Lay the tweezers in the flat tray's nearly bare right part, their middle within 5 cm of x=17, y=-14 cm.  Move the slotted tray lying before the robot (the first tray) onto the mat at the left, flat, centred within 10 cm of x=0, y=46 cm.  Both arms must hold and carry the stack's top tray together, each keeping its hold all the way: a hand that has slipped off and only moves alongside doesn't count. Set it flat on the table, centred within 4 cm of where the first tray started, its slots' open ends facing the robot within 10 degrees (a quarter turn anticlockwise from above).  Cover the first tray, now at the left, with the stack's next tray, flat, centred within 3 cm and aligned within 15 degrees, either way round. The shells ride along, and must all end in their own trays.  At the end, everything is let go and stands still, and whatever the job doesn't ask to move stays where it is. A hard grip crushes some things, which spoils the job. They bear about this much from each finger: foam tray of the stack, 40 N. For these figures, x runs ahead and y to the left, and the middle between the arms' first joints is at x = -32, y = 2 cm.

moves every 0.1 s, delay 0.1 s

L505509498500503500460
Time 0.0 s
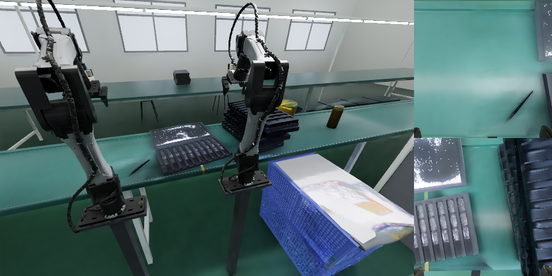C530 R535556448485588545596501529093 L391557407487590542596500530093

L510517496501507500460
L516527492502512500461
L521528492504516500482
L523527494506518501491
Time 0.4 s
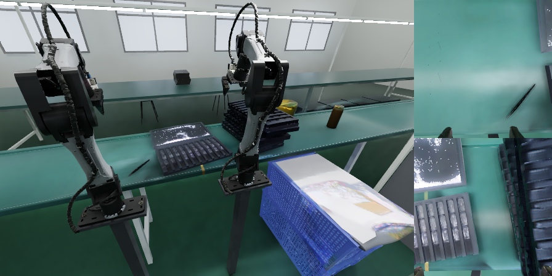C530 R535556448485588545596501529093 L394565405490592539597499525041

L524527496507519501500
L524528498507520500500
L525529499508521500500
L525529499508521500500
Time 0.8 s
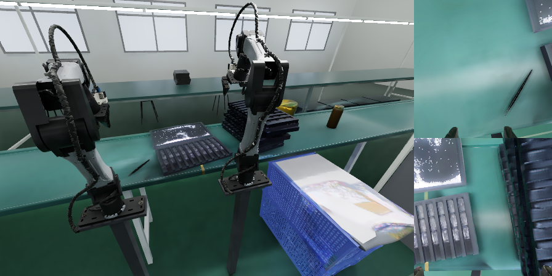C530 R535556448485588545596501529093 L400578400497591541599498510037

L526529499508522500500
L526528499508522500500
L526529499507522500500
L527529498507521499500
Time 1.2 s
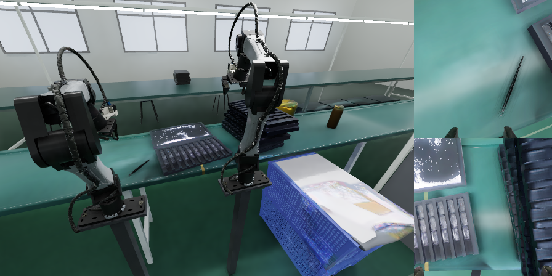C530 R535556448485588545596501529093 L407590397506590543600497492037

L526528498507520499500
L520517500507516499500
L518513501507515499500
L516511502507514499500
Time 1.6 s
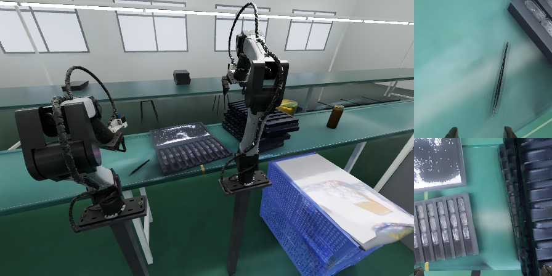C530 R535556448485588545596501529093 L413600395513589544597497477037

L517514500505513499500
L516512500505512499500
L512505502505509499500
L511502502504508498500
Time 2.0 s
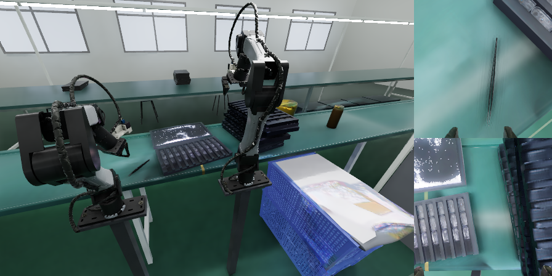C530 R535556448485588545596501529093 L416606394517588544595498468037

L511502502504507498500
L512504500503507498500
L512506499503507498500
L511504499503507498500
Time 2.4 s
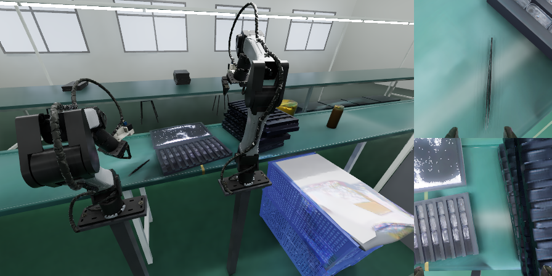C530 R535556448485588545596501529093 L418608394518588544593498464037

L511504499503507498500
L510503500503506497500
L509500500503505497500
L508498501503504497500
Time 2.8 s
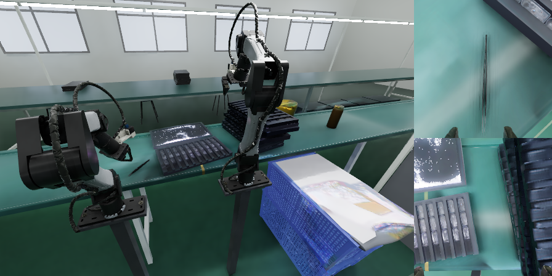C530 R535556448485588545596501529093 L419610393520588544592499461037

L507497501503504498500
L507497501502503498500
L507498500502503498500
L506498500501503498500
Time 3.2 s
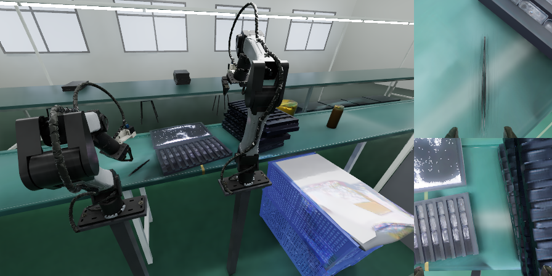C530 R535556448485588545596501529093 L420610394521587545592499460037

L504499500
L503500499
L502500499
hold
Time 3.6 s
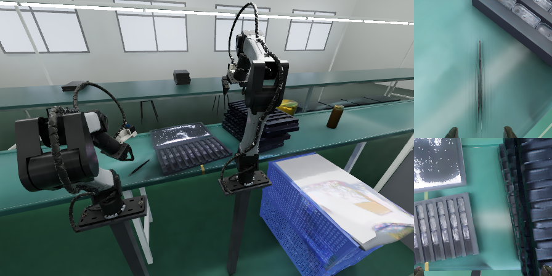C530 R535556448485588545596501529093 L421610394523586546591498458037

hold
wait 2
L503512507
L506524516500501500500
L504523517
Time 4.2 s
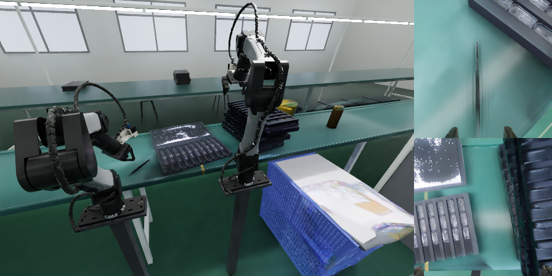C530 R535556448485588545596501529093 L423611394525586545590498456037

L499524520501497501500
L495519524504496503500
L495519524505496504500
L494516521504496504500
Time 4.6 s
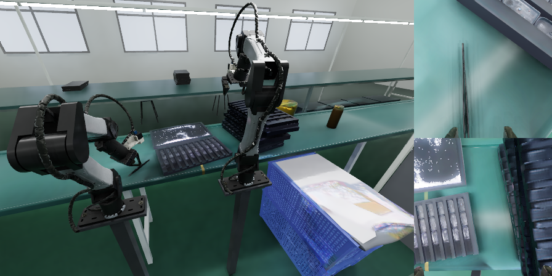C530 R535556448485588545596501529093 L426620397529587541588493453037

L493513518505496504500
L492510516505496504500
L493510512504496503500
L493507510503496503500
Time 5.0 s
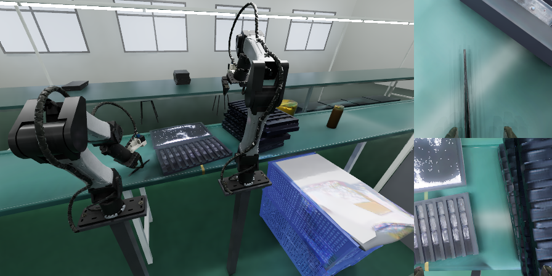C530 R535556448485588545596501529093 L426625400528586542588494453037

L493506509502497503500
L494507508502497503500
L494509507501497503500
L494510506501497503500
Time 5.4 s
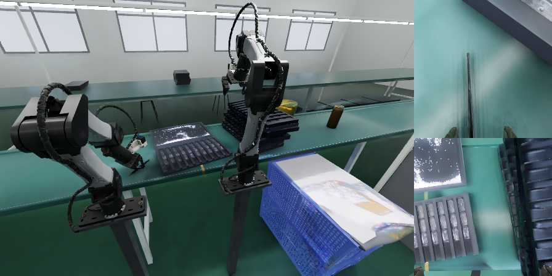C530 R535556448485588545596501529093 L426627402528586543588495453037

L494507506502497503500
L494504505502497503500
L494504503501497503500
L494503502500497503500
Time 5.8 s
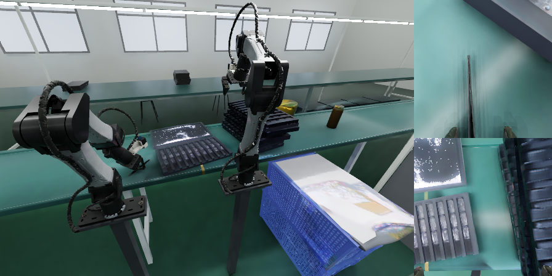C530 R535556448485588545596501529093 L426629403528585544588496453037

L494503501500497503500
L494503501500496503500
L495503501499497502500
L496503500499497502500
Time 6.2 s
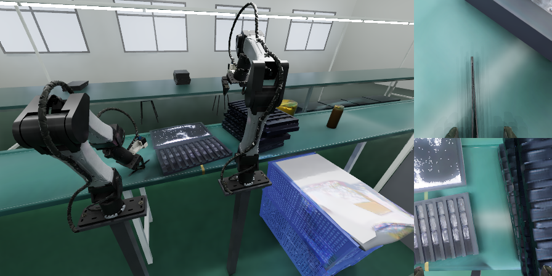C530 R535556448485588545596501529093 L426629403526585545589497454037

L497503498
L498503497
L499503497
L499503497
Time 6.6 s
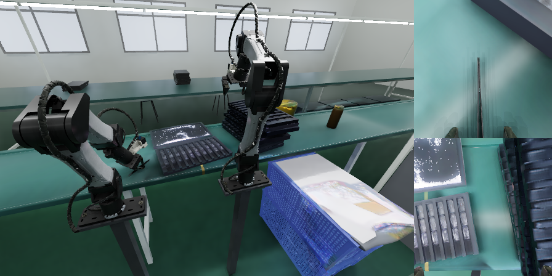C530 R535556448485588545596501529093 L425629404524585546590498456037

L500503497
L500502497
L500502497
L500502497
L500502497
L500502497
L500502497498500500494
L500502497498500500494
L501502497498501499489
L501502497499501499489
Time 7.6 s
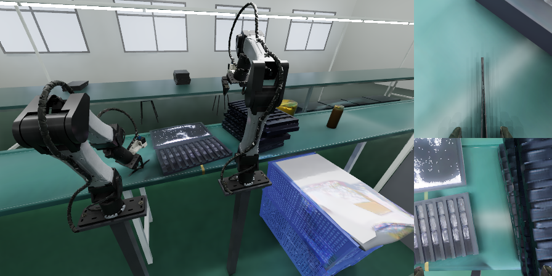C530 R535556448485588545596501529093 L424629404523585547590499456030

L502502497499501499489
L502502497499501499489
L503502497499501499490
L502502497499501499492
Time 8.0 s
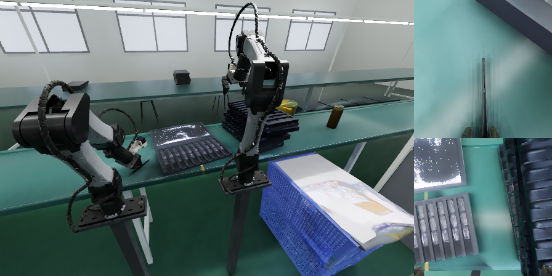C530 R535556448485588545596501529093 L424629404523585547590500457013

L503502496498501499494
L503502496498501498495
L504502496498501498500
L504502496498501498500
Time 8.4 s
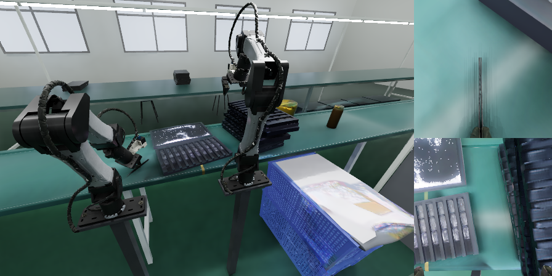C530 R535556448485588545596501529093 L424629405522585547590501457004

L504502496498501498500
L504494497498501498504
L505487498498501498500
L506469501
L506452506
L503455512504501500500
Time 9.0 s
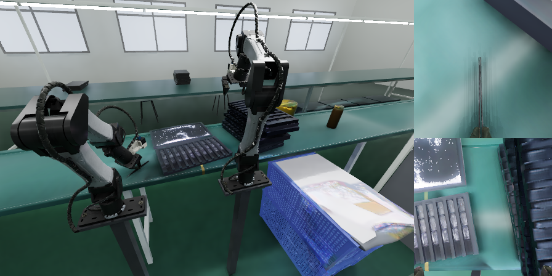C530 R535556448485588545596501529093 L425627401524588541590496456003

L499464517507500501500
L498478515507500501500
L498482516508500501500
L497479521511500501500
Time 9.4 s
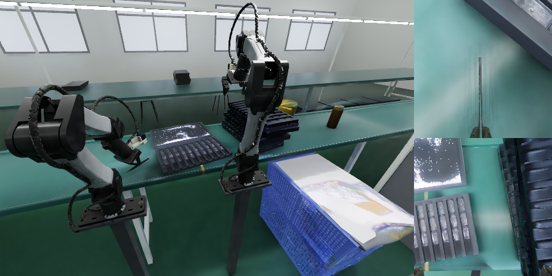C530 R535556448485588545596501529093 L427622399525590536589492456003

L496478524512500502500
L496479523512500502500
L497483520510500501500
L499490513507500501500
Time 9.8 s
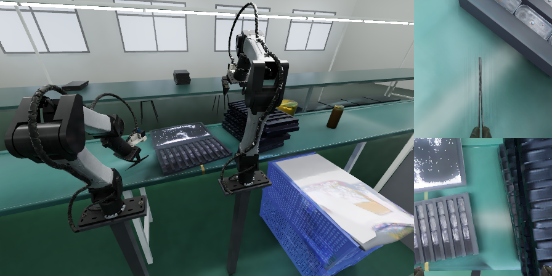C530 R535556448485588545596501529093 L426619403524588541590496456003

L500496506503500500500
L501498502
hold
hold
